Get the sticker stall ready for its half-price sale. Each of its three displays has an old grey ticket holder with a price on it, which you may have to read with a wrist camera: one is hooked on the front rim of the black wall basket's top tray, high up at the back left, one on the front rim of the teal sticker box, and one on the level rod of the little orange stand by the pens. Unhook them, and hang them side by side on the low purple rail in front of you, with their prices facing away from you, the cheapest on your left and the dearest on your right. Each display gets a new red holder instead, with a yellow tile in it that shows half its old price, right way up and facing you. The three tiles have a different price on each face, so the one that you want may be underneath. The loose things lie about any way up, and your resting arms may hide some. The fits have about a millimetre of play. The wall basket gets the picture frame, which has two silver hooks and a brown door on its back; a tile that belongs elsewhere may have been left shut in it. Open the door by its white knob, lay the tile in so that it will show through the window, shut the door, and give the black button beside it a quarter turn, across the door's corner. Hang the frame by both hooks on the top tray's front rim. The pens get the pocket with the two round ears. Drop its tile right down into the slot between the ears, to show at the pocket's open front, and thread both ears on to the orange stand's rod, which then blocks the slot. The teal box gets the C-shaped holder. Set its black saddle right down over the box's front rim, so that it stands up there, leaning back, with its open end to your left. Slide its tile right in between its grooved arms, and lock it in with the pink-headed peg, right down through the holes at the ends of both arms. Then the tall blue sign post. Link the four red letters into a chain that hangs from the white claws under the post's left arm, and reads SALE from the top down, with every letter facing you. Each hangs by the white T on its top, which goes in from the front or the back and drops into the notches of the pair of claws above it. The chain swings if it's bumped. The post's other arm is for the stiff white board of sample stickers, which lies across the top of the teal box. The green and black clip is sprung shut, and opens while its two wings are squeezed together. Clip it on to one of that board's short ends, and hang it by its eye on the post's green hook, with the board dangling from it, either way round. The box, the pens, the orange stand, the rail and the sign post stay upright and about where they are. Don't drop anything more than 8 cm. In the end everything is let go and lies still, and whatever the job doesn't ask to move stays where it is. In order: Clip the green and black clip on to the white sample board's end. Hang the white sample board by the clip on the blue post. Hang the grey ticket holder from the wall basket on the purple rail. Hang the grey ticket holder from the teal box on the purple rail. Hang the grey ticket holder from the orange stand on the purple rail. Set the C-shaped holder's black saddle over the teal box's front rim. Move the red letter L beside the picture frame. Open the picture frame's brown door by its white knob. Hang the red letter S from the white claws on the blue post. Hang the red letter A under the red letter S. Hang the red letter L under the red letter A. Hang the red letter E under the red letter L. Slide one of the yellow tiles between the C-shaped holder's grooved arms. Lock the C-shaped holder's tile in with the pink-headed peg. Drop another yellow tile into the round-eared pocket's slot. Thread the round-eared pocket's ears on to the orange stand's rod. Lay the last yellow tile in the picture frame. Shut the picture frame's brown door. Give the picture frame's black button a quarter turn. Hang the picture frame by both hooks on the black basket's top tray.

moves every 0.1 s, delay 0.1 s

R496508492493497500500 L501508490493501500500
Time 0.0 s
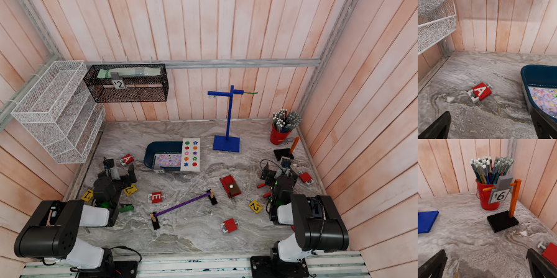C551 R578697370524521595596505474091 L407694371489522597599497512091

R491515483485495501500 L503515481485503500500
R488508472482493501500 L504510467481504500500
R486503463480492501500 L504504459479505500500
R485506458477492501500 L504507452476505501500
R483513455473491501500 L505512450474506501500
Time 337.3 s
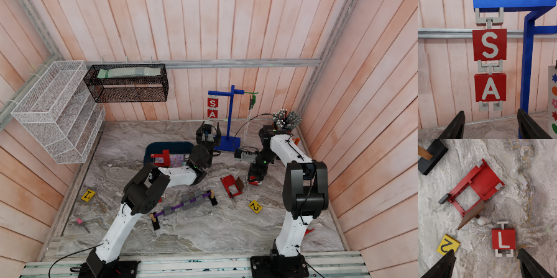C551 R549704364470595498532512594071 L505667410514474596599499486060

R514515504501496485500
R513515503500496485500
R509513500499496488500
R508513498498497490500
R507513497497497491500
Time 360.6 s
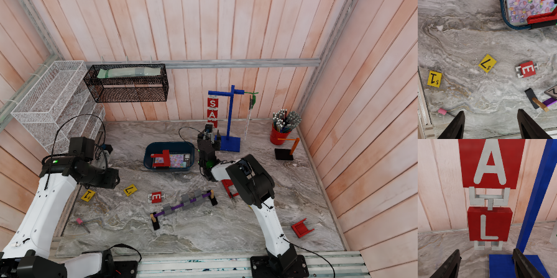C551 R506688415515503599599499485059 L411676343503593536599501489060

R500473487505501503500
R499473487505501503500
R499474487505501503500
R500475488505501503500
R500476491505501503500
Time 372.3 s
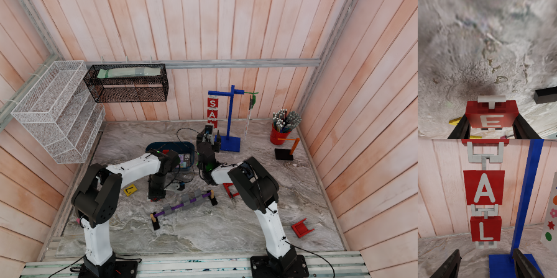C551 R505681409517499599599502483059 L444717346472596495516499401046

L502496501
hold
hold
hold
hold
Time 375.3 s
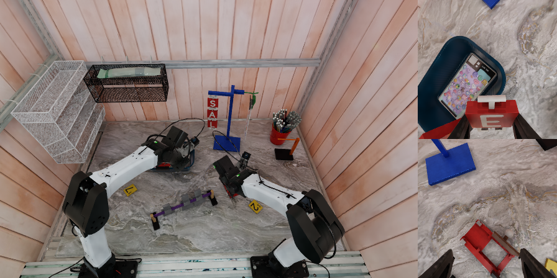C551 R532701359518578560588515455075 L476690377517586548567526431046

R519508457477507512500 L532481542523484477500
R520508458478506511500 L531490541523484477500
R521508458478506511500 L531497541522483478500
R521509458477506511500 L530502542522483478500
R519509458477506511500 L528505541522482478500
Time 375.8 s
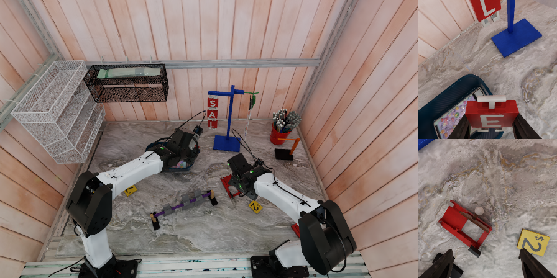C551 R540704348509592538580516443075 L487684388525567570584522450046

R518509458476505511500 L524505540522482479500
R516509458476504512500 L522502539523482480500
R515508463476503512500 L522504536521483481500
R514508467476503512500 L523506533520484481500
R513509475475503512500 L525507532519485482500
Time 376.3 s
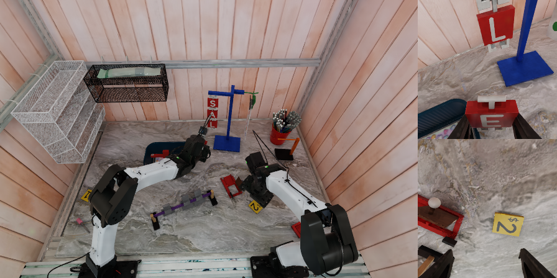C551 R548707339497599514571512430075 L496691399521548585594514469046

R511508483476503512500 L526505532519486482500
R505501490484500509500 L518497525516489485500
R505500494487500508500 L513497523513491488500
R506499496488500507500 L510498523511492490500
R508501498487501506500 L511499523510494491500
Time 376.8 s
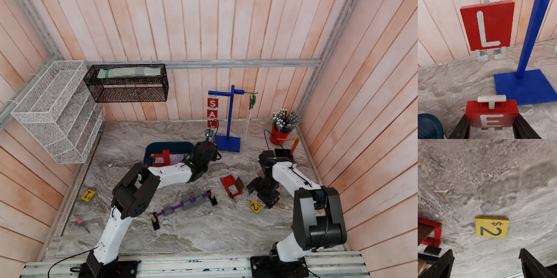C551 R553712337485599492565504424075 L504696407515534593598505483046

R506499495490500504500 L507504521507495494500
R501495491493499503500 L502506518505497496500
R498492490495498502500 L500503518505497496500
R499492490495499501500 L499502515504498497500
R499492491496499501500 L499504514503498498500
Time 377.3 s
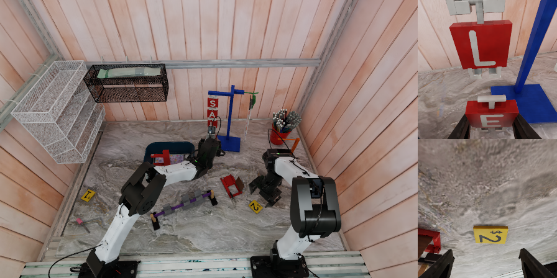C551 R555714339482598488564502423075 L507695412514529595599502485046

R499492491496499501500 L498507515503498499500
R499493492496499501500 L497509516502498499500
R499494493497499500500 L497511516
R500496495 L496512514
R500498497 L497511511
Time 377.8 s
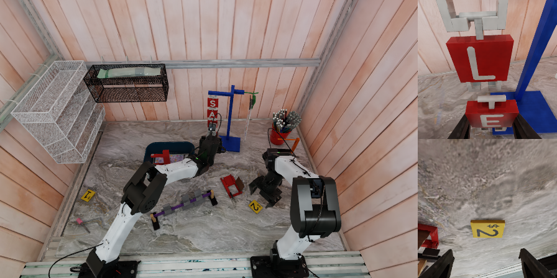C551 R555712337482597484564500423075 L508694415513528595599501486046

L497511508
L498510507
L498510507
L498510507
L498508507
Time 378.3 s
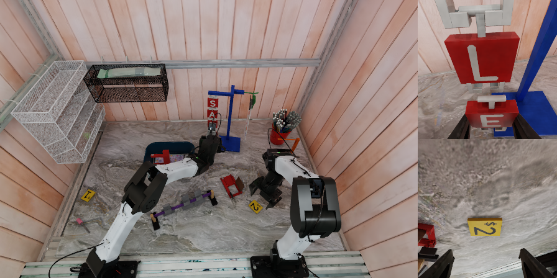C551 R555712336482597483564499424075 L507696416513529595599502486046

L499502505503500498500
L501495503503500498500
L502491501503501498500
L502493500
L501496500
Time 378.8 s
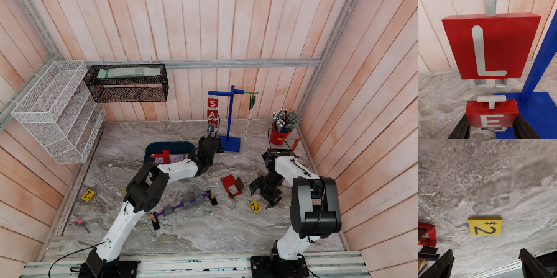C551 R555712336482597483564499424075 L507697418513527596599500487046

L500498499
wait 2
L500498500
L500498500
L500497501
L500497501
L500496502
L500496502
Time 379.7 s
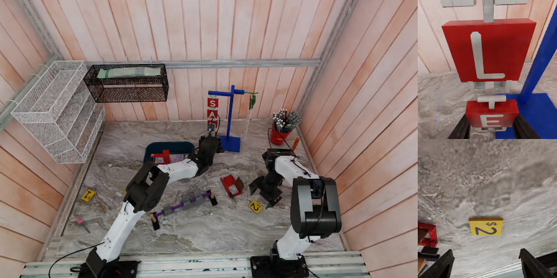C551 R555712336482597484564499424075 L507697418513526596599500487046

L500496503
L499497504
L499499505
L499500506
L499503505
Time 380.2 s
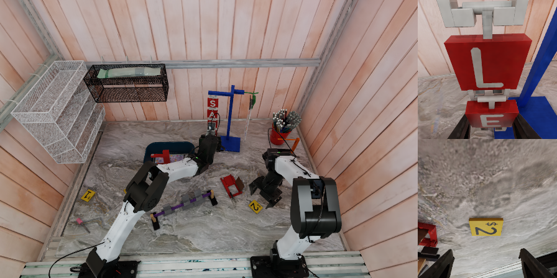C551 R555712336482597484564499424075 L507695419513525596599500487046

L499506505
L499510504
L499512505
L499514504
L499516503497500502500
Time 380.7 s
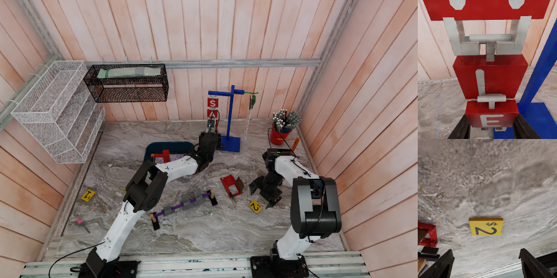C551 R555712336482597484564499424075 L507692420513524596599499487046

L499517501497500502500
L499517501497500502500
L499516501497500502500
L499516501497500502500
L499515501498500502500
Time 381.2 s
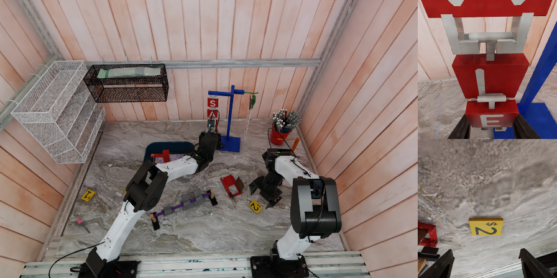C551 R555712336482597484564499424075 L507693420513525596599499486046

L499509501
L499502501
L500497500
L500496500
L500496500
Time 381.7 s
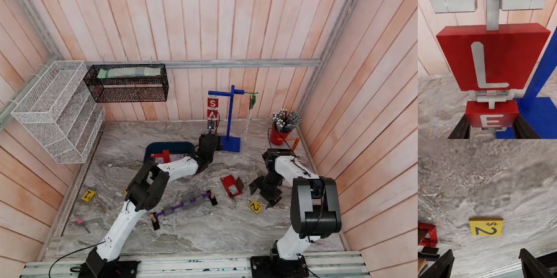C551 R555712336482597484564499424075 L507697421513526596599500486046

L501496500
L501496500
L501496500
L501496500
L501496500
L501497500
L501496500
L501497500
L501497500
L500497500
L500498500
L500498500
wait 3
L500499501
L501499502
L501500503
L500502503
L499508502
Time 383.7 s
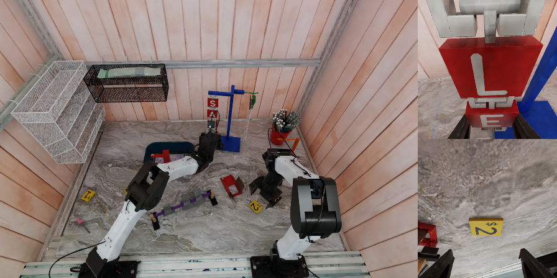C551 R555712336482597484564499424075 L508695421513525596599499486046

L499513501
L499513501
L499513501
L499513501
L499512501
L499512501
L499509501
L499505501
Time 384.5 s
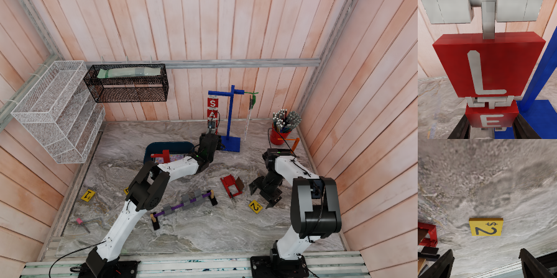C551 R555712336482597484564499424075 L508696421513526596599500486046

L499503500
L499503500
L499503500
L499503500
L499503500
L499503500
L500503499
L500503499
L500503499
L500503499
L500503499
L500503499
L500503499
L500502499
L500502499
L500502499
L500503499
L500503499
L500502499499500500515
L500503499499500500515
L500502499499500500510
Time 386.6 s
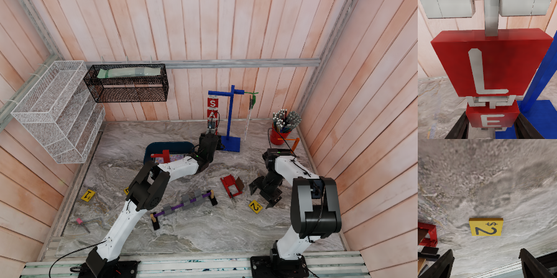C551 R555712336482597484564499424075 L507697422513526596599500487055

hold
L500497500
L500496500
L501496498
L502496496
L501495493
L500493491
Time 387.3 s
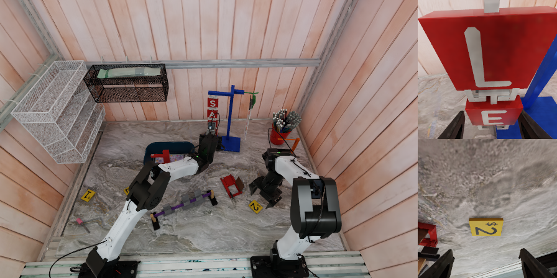C551 R555712336482597484564499424075 L507700421513528595599502486060

L499486487
L500476484503501497500
L503465487505501495500
L504452490508500493500
L504447493509499492500
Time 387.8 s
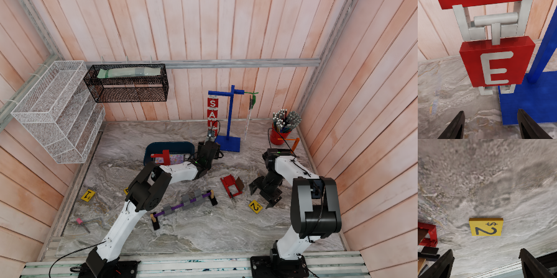C551 R555712336482597484564499424075 L505708415512534593599506485060

L502451492508499492500
L502456492507499493500
L501459492507499494500
L501461492507498494500
L501460493507498494500
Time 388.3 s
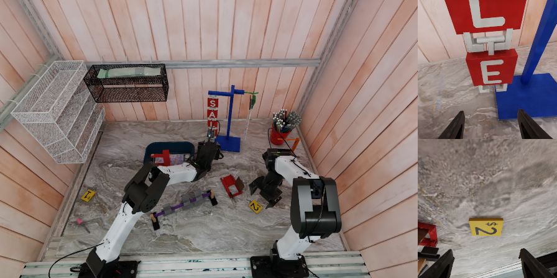C551 R555712336482597484564499424075 L505705412513533593599505484060

L502460496507498494500
L502460499507498493500
L501460501507498493500
L501461501507498494500
L501462500506499494500
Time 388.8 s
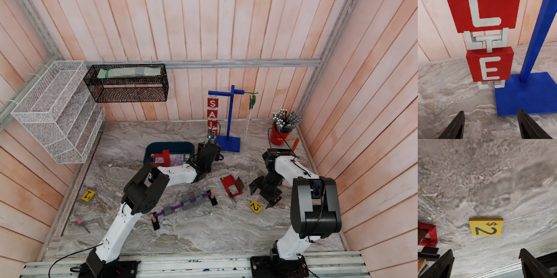C551 R555712336482597484564499424075 L505704411513533594599504485060

L501465501506499494500
L501475500504499496500
L501491500
L501505499
L500510500
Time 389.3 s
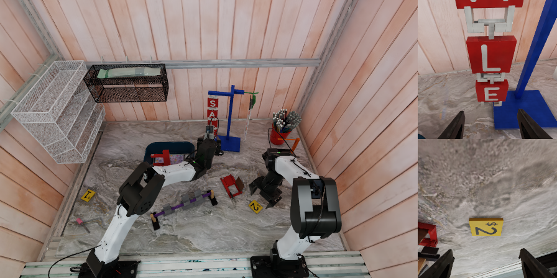C551 R555712336482597484564499424075 L506692411513525596599499486060

L500509500
L500509500
L500509500
L500509500
L500508500
L500507501
L500507501
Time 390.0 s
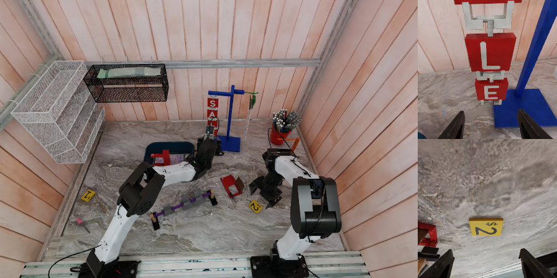C551 R555712336482597484564499424075 L506693411513526596599500486060

L500506501
L500505501
L501504501
L500502501
hold
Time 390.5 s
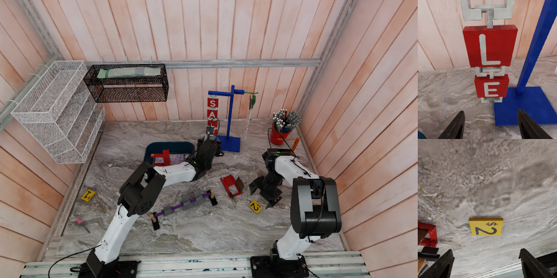C551 R555712336482597484564499424075 L506695411513527595599501486060

L500498501
L501497500
L501497500
L500498504
L499498507
L501500513
L503503516
L500505514
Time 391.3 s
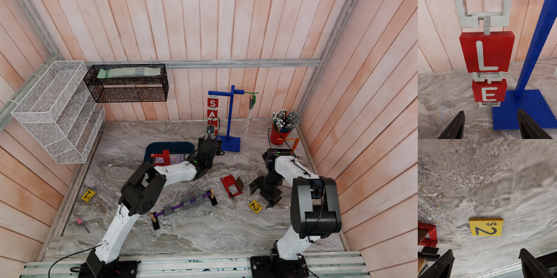C551 R555712336482597484564499424075 L507694413513526596599499486060

L498507513
L499507511
L501505510
L500506509
L499506509
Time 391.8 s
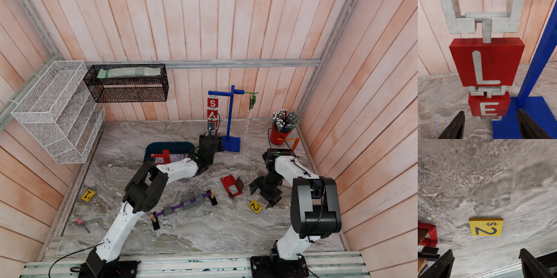C551 R555712336482597484564499424075 L508694418513526596599499487060

L499506508
L498506508
L498506508
L499505508
L498505506
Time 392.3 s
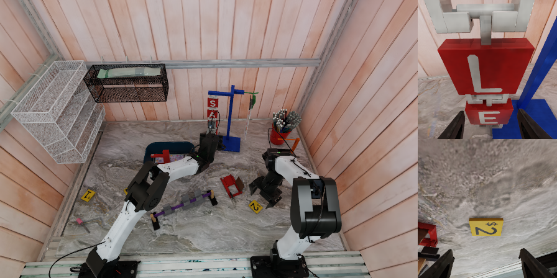C551 R555712336482597484564499424075 L508695420513526596599498487060

L498504503
L498504501
L498503501
L498503501
L498503501
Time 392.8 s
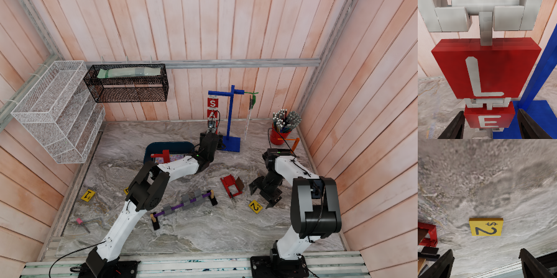C551 R555712336482597484564499424075 L508696421513526596599499486060

L498502501
L499502501
L499502500
hold
hold
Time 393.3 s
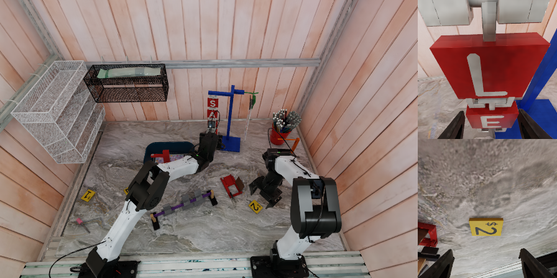C551 R555712336482597484564499424075 L508696421513527595599500486060

hold
L500500500500499500480
L500500500500499500480
L500500500500499500489
L501500500500500499495
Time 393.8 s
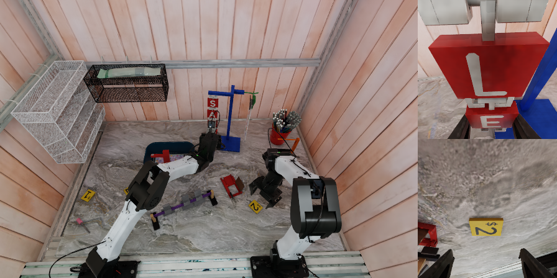C551 R555712336482597484564499424075 L508696421513527595599500486045

L501500500500500499495
L501500500500500500495
L501500500500500500505
hold
L502499498
L503498497
L502498498
L501497499
L500497500
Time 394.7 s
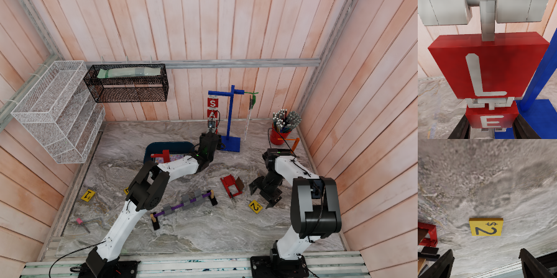C551 R555712336482597484564499424075 L508696422513527595599500486045

L500497499
L499497500
L499497500
L499497500
L500497500
L499497500
L500497500
L500497500
L500497500
L500497500
L500497500
L500497500
L500498500
L500497500
L500498500
L500498500
L500498500
L500498500
L500498500
L500498500
L500498500
L500498500
L500498500
L501498500
L499497501
L497497502
L496496502
L497496502
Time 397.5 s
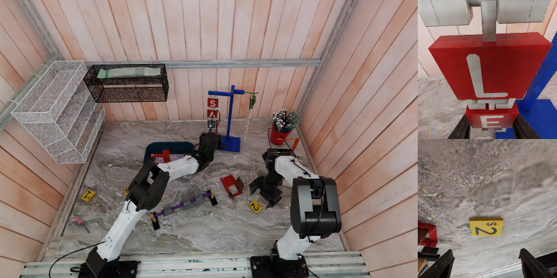C551 R555712336482597484564499424075 L507696422513527595599501487045

L499496501
L500496500
L500496500
L500496500
L500496500
L500496500
L500496500
L500496500
L500496500
L499496500
L499496500
L499496500
L499498501
L499500500
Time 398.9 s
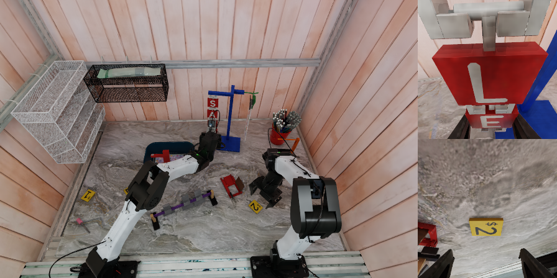C551 R555712336482597484564499424075 L508695422513527595599500486045

L499502500
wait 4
L500503500
L500504500
L500505500
L500506501
L500506501
L500507501
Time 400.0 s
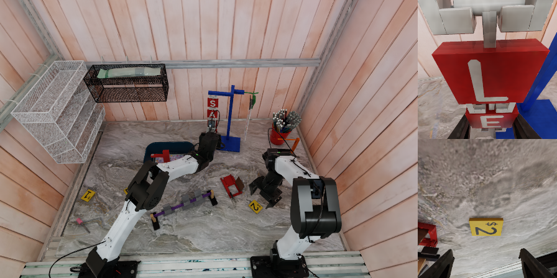C551 R555712336482597484564499424075 L507696422513527595599501487046

L500507501
L501507501
L501507501
L501506501
L501507501
L501508500
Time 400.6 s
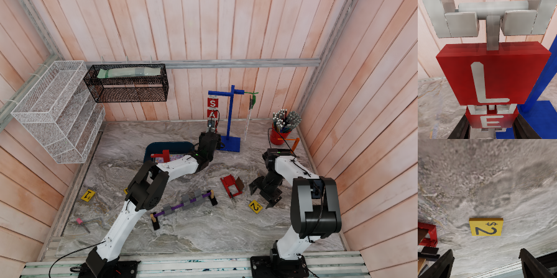C551 R555712336482597484564499424075 L507695422513526596599500487046

L500508500
L500508500
L500509500
L500509500
L500509500
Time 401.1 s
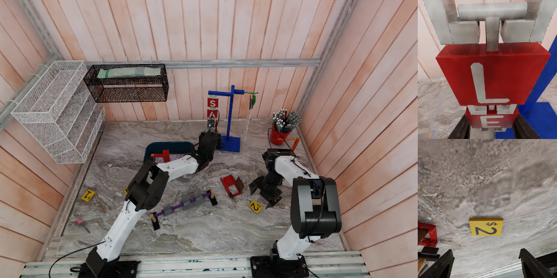C551 R555712336482597484564499424075 L507695422513526596599500487046

L500509500
L500506500
L500503500
hold
hold
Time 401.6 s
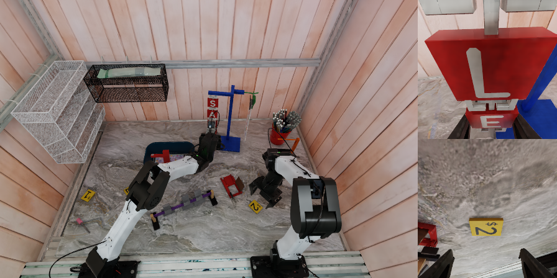C551 R555712336482597484564499424075 L507697422513527596599500487046

hold
L500500500500500500514
L500500500500500500514
L500500500500500500510
hold
hold
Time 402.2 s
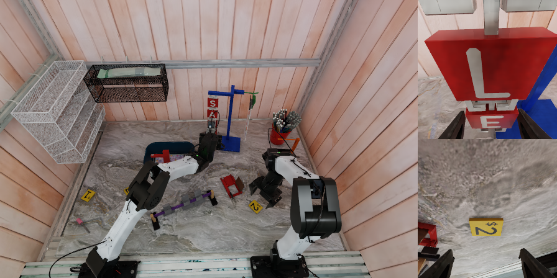C551 R555712336482597484564499424075 L507697422513527596599500487059

hold
L501500498
L503500495
L502499492
L501498489
L499494484
L499484482
L502473485503501497500
L504459487506500495500
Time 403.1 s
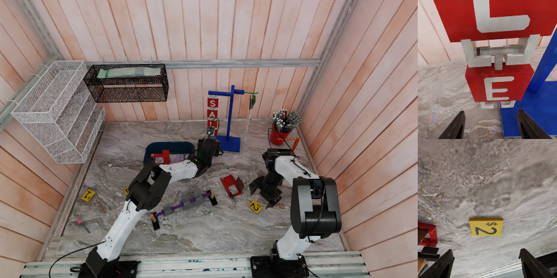C551 R555712336482597484564499424075 L505707418512533594599504486059

L505451489507500494500
L503454489506499494500
L502459489506499495500
L501464488505499495500
L501467488504499496500
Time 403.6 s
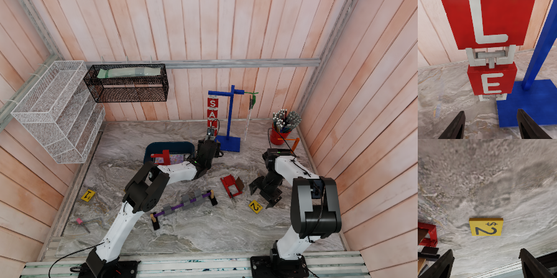C551 R555712336482597484564499424075 L505703414513531594599503485059

L501466489504499496500
L502465492505499495500
L502465495505499495500
L502466497505498495500
L502468497505498495500
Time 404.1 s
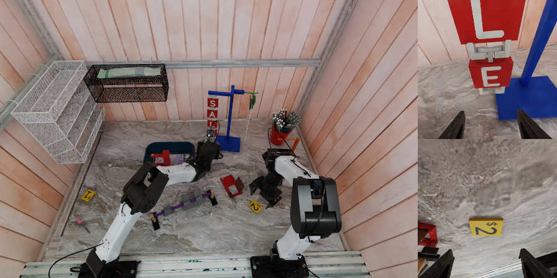C551 R555712336482597484564499424075 L505703412513531594599504485059

L502468497504498495500
L503468497504499495500
L502471497504499496500
L501480498503499497500
L499494499
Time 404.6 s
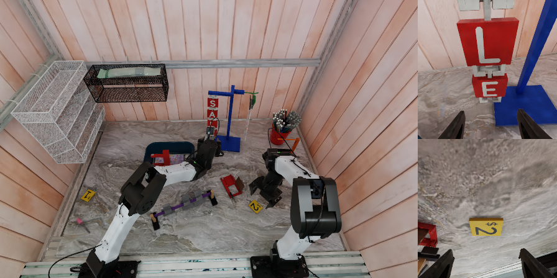C551 R555712336482597484564499424075 L506695412514527595599500486059

L499506499
L499510499
L500508500
L500507500
L500507500
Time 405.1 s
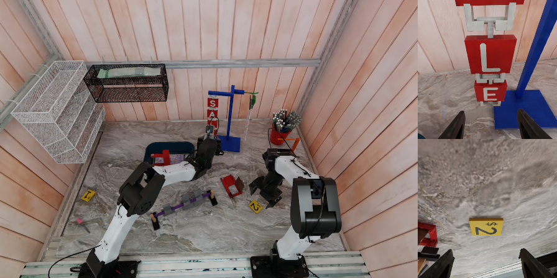C551 R555712336482597484564499424075 L505693411513526596599499487059

L500506500
L500506500
L500506500
L500506500
L500506500
L500506500
L500506500
L500506500
L500506500
L500506500
L500505500
L500503500
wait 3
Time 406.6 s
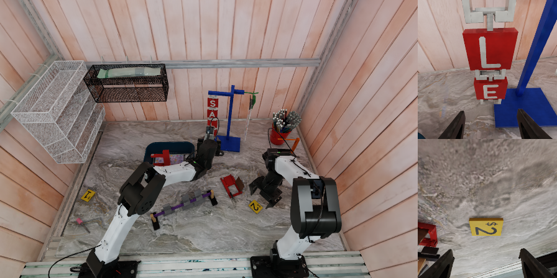C551 R555712336482597484564499424075 L505694411513527596599500487059

R498505499
R497509498
R495516497
R494519497
R494519499
R495518501
R496515501
